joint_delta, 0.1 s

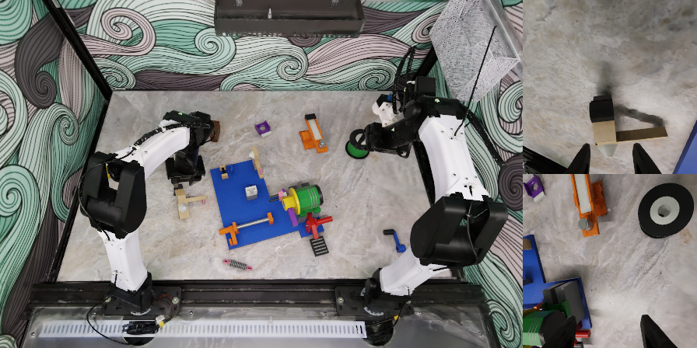R joints -7 98 92 -69 -19 -6, 370 -295 202, 29 29 -91, 7 -96 -28, 55. L joints -19 114 87 -74 -12 -37, 318 224 80, -11 26 -96, 26 -92 -28, 38. Camera -90 0 890, 48 -1 -88, 0 -100 1

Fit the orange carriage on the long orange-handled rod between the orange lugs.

R543583582510557518505 L499444453549551588501
